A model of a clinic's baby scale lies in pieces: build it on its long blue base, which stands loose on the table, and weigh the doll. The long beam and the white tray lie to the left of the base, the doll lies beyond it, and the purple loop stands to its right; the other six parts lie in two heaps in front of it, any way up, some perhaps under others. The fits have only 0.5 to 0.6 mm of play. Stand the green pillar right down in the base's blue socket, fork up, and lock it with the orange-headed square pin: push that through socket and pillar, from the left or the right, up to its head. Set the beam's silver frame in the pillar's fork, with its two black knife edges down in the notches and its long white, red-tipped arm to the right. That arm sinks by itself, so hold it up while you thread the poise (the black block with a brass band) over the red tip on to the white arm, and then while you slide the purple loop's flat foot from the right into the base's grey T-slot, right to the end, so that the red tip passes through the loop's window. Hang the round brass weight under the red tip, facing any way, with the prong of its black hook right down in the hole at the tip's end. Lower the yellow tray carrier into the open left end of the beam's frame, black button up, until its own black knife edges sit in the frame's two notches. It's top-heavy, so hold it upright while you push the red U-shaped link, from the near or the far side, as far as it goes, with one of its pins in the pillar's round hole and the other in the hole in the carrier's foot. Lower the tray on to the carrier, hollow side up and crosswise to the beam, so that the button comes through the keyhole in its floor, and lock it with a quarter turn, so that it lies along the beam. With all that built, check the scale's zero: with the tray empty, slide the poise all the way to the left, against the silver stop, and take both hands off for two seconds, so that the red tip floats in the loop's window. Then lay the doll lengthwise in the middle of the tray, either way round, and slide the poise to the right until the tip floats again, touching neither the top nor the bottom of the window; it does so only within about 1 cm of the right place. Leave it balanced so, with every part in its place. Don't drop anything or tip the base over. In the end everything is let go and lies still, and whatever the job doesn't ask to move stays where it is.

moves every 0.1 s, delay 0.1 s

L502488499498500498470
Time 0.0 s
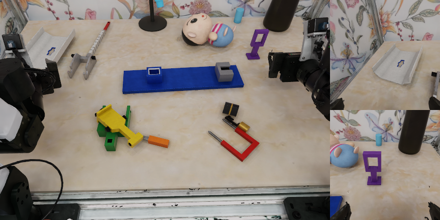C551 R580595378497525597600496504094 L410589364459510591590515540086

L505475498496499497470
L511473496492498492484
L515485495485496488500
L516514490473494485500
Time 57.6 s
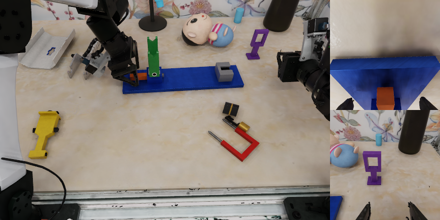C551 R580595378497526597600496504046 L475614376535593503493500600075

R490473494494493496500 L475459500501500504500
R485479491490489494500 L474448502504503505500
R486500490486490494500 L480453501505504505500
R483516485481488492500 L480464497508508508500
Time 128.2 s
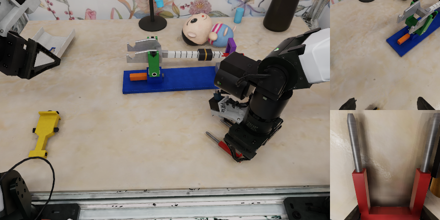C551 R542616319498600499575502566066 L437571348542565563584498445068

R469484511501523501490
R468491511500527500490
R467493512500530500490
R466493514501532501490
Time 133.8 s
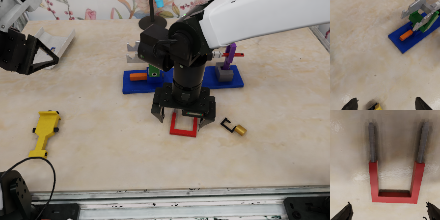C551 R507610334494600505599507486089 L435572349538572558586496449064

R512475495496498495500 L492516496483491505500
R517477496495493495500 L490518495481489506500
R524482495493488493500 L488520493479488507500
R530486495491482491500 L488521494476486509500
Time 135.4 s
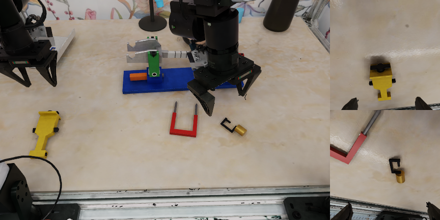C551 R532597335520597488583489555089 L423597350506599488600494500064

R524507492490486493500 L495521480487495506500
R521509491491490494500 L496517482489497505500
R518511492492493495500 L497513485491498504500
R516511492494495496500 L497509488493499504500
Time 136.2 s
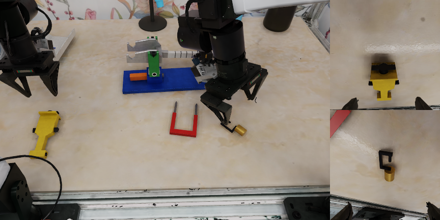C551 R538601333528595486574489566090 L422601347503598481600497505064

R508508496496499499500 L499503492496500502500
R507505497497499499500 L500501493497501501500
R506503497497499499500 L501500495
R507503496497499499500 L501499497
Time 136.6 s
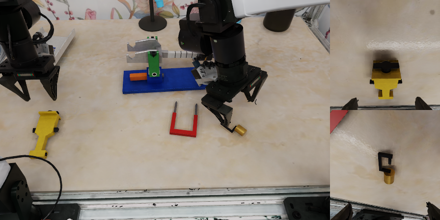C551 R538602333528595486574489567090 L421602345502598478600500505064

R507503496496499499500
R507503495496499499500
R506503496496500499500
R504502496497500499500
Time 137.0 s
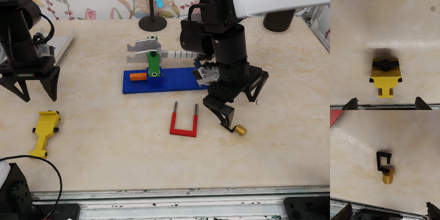C551 R540603333528595485573489567090 L421602345501597477600500505064

R502501497
R501501497
R500500497
R500500497
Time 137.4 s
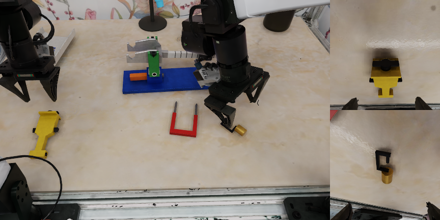C551 R540603333528595484573489568090 L421603345501597477600500505064

R501500497
R500501498
hold
hold
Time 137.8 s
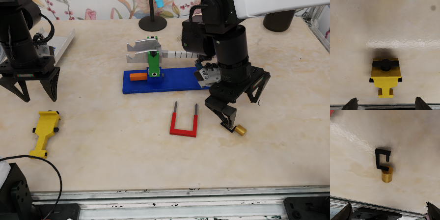C551 R540603333529594484573489568090 L421603345501597477600500505064

hold
R503513497499501499460 L500512497
R506523495499502499460 L500521495
R507530495499502499469 L501527495
R502524501502502501490 L500519503503500500500
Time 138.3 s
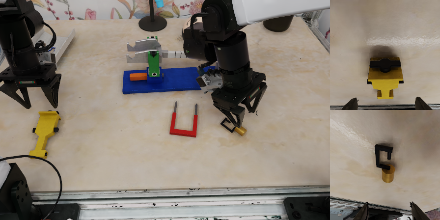C551 R544607330532593480573490568046 L422608341502596473600499505064

R499521505503502503495 L499516507504500500500
R498519506504502503500 L499515508504500500500
R499518505503502502500 L499517505503500500500
R499516505503501502500 L499516504
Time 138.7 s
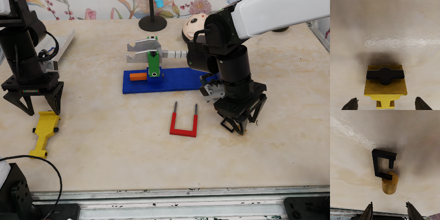C551 R545612329531593480573490567041 L422612340502597475600499505064

R499515505503501502500 L499515505
R500515504503501502500 L499514505
R500514504 L498514504
R499513505 L499515503
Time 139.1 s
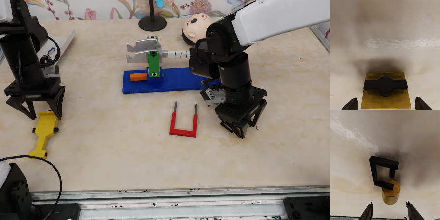C551 R546616328531593481574490567041 L422615340502597476600499505064

R498511505 L499513503
R498509505 L499510504
R498507505 L498507505
R498505505 L498506505
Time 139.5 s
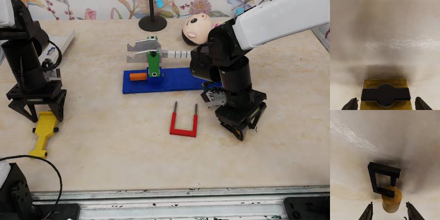C551 R546617329530594481574490567041 L422617340502597476600500505064

R498505505 L499506504
R498505505 L499504503
R498505504 L500502502
R499503504
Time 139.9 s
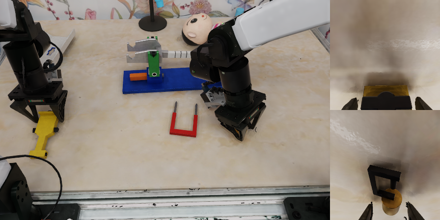C551 R545618329529594482574490566041 L422618341502597477600499504064

R499502503
hold
hold
hold
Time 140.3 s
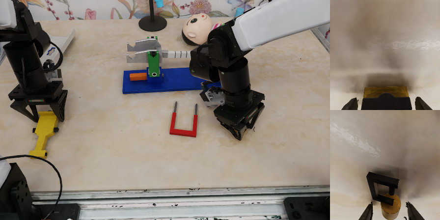C551 R545618330529594482574490566041 L422618341502597477600499504064

hold
hold
R500500499499500499467 L500500500500500500464
R500500499499500499467 L500500500500500500464
R500499499500500499483 L500500500500500500481
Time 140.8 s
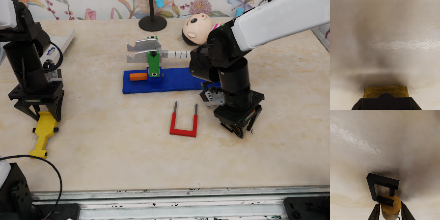C551 R545619330529594482574490566019 L422618341502597477600499504043

R500499499500500500490 L500500500500500500486
R500499499500500500490 L500500500500500500486
R500499499500500500490 L500500500500500500486
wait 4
R501481501500500501490
R501464502501499503490
R500459508504496510490
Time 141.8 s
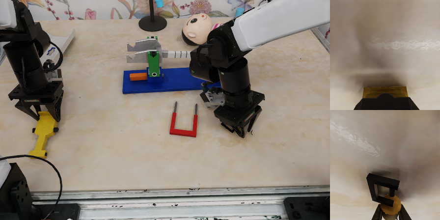C551 R546617329530594481574490566019 L422618341502597477600499504043

R499460515507493517490
R500471518508490521490
R499482519508487522490
R497492519509485524490
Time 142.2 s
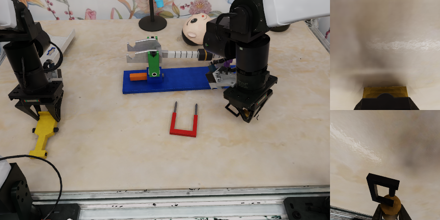C551 R547606334514598489573497569019 L422618341502597477600499504043

R493495522511484526490
R490495526513483527490
R487494529515483528490
R486494531516483529490
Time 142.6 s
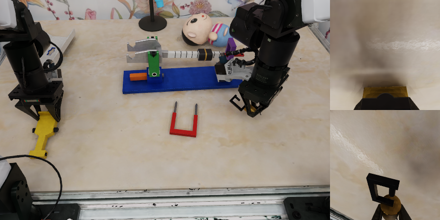C551 R549606338494600495565508576019 L422618341502597477600499504043

R486493531516483529490
R485492532517483530490
R484491531518482530490
R484490531518482530490
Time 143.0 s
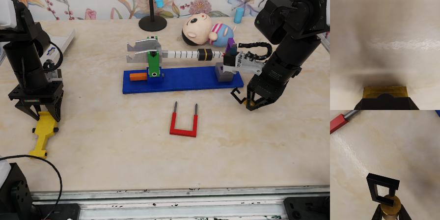C551 R549607344470595501554516583019 L422618341502597477600499504043

R484488531519482530490
R485487532519482531490
R486491529518482530490
R486492528518482530490
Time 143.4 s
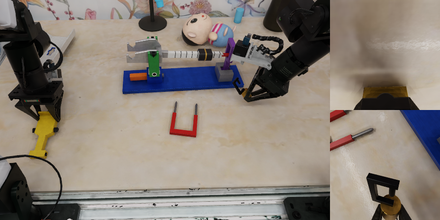C551 R549607351446584506540519590019 L422618341502597477600499504043

R486490527519482530490
R487488527519483530490
R489486529520484531490
R490483533521484531490
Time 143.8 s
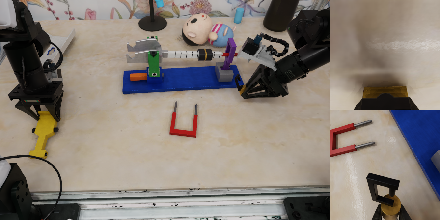C551 R548609356427568503524521595019 L422618341502597477600499504043

R491481534522485531490
R493481533521485531490
R494481529520486531490
R497483526516489526490
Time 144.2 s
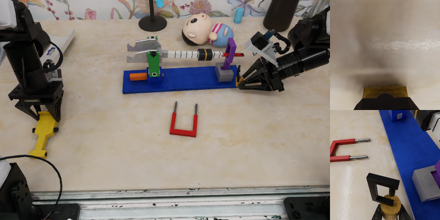C551 R548609366412547500507512599019 L422618341502597477600499504043

R498484521512492520490
R499484517509495515490
R499485514507497512490
R500488511505498510490
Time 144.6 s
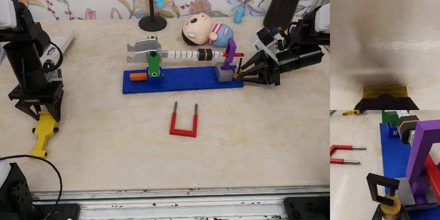C551 R548608372406535497498503600019 L422618341502597477600499504043

R501490510504499509490
R501491510503500508490
R501492510502500508490
R501492511502500508490
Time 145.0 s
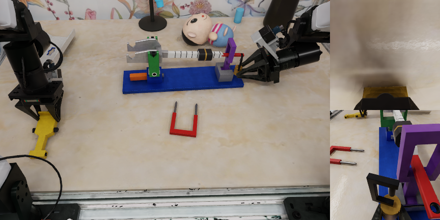C551 R549608375405532496496501600019 L422618341502597477600499504043

R501492509502500507490
R501492505501501506490
R500491503501502505490
R500491503501502505490
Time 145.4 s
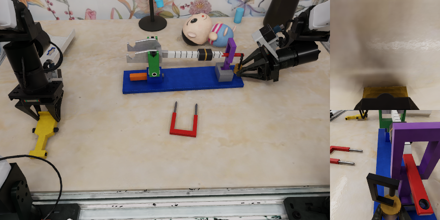C551 R549608376405530494495501600019 L422618341502597477600499504043

R500492504501502505490
R500492504501502505490
R500493503501502504490
R500495503501501503490
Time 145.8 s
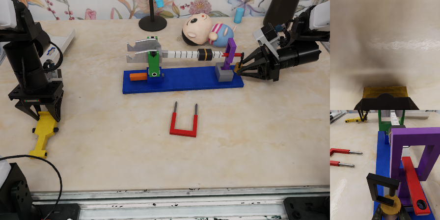C551 R549607376404527496496501600019 L422618341502597477600499504043

R500497502
hold
hold
R500502499
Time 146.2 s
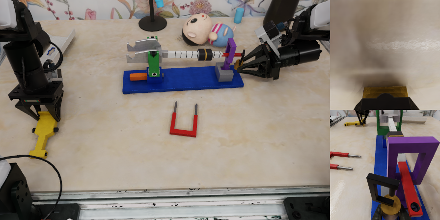C551 R549606377403526497496499600019 L422618341502597477600499504043

R500502499
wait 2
R501503503
R502503506
R503503509
R503502509
